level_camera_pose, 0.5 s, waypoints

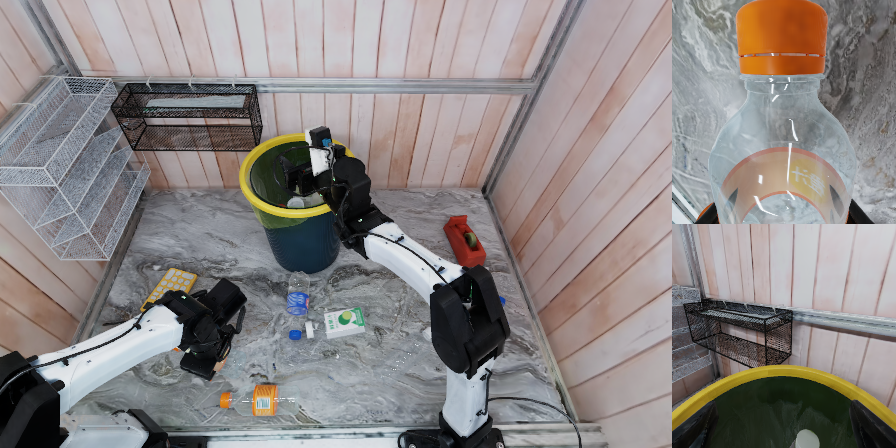R -68 512 623, -54 -6 84, 84 0 54, 90. L -263 815 288, -10 99 7, 30 -4 95, 57. Camera 874, 1 77 64, 100 -1 0
R483628406446494584584500554090 L434704322490599507530496595057

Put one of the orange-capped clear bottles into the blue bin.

R498623383449521583585525546091 L437675332503593537561469573031
